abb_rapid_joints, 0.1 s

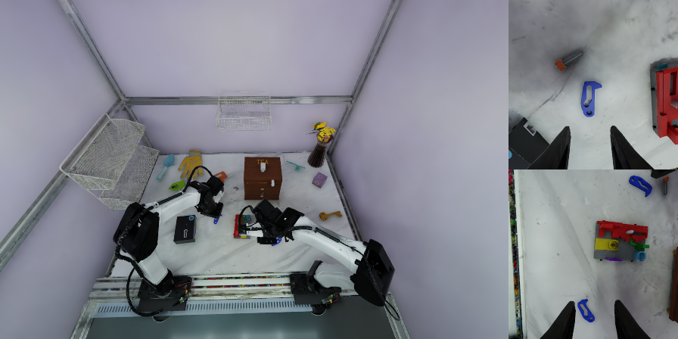R joints 49 72 52 -48 -6 -43, 169 -78 127, 16 36 -92, 98 2 18, 39. L joints -30 102 70 -53 0 -12, 290 130 67, 8 -6 -100, -32 -95 4, 39. Camera -109 -49 904, 63 -2 -78, -3 -100 0
T_ROB_R: MoveAbsJ [48.7,71.7,52.2,-47.5,-5.9,-43.3], vmax, fine, tool0;
T_ROB_R: g_MoveTo 38.6;
T_ROB_L: MoveAbsJ [-30.4,101.8,70.4,-53.1,0.2,-12.3], vmax, fine, tool0;
T_ROB_L: g_MoveTo 39.3;

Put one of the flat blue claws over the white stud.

T_ROB_R: MoveAbsJ [48.8,70.9,51.9,-46.3,-8.8,-44.1], vmax, fine, tool0;
T_ROB_R: g_MoveTo 39.5;
T_ROB_L: MoveAbsJ [-30.6,102.2,71.4,-54.4,-1.1,-11.9], vmax, fine, tool0;
T_ROB_L: g_MoveTo 40.2;
